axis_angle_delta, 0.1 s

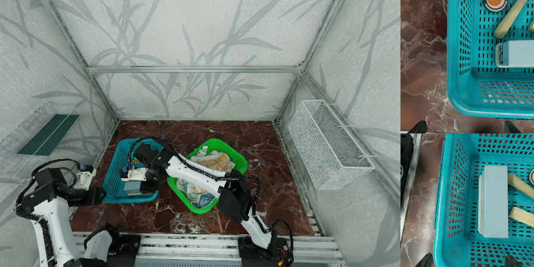R 197 189 165, -8 55 -83, 99 12 -2, 61. L 152 384 160, 39 2 -92, 8 -100 1, 65. Camera -68 -66 820, 64 3 -77, 2 -100 -2

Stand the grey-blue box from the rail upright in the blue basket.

right position: -0.2 -0.6 1.7; rotation: 0.84 -0.54 0.04 1.2; gripper: 6.1
left position: 0.0 0.0 0.0; rotation: -0.50 0.83 -0.24 0.1; gripper: 6.6
